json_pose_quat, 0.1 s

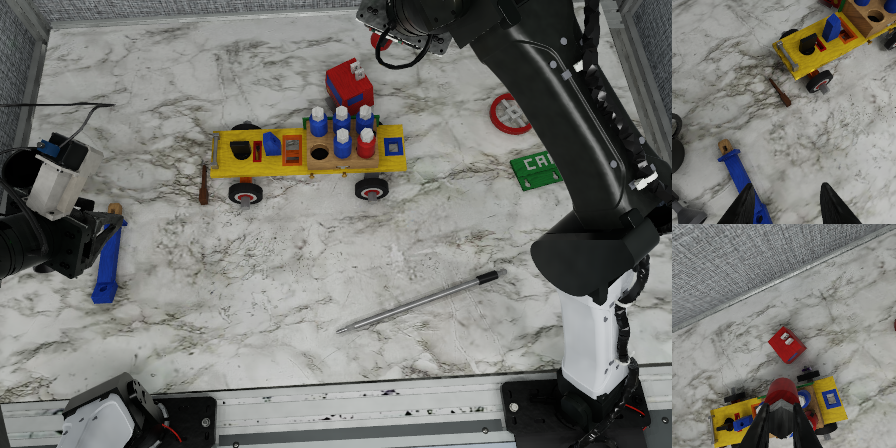R 435 -64 322, 66 4 -75, -28 -91 -30, 16. L 239 312 212, 57 -34 -75, -51 -86 0, 43. Camera -24 27 790, 38 -1 -93, -5 -100 -1
{"right": {"position": [0.435, -0.064, 0.322], "rotation": [0.092, -0.916, 0.189, -0.343], "gripper": 0.016}, "left": {"position": [0.239, 0.312, 0.212], "rotation": [0.094, 0.902, -0.246, 0.341], "gripper": 0.043}}

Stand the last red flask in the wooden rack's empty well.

{"right": {"position": [0.408, -0.043, 0.351], "rotation": [0.118, -0.908, 0.170, -0.365], "gripper": 0.000}, "left": {"rotation": [0.093, 0.903, -0.245, 0.340]}}
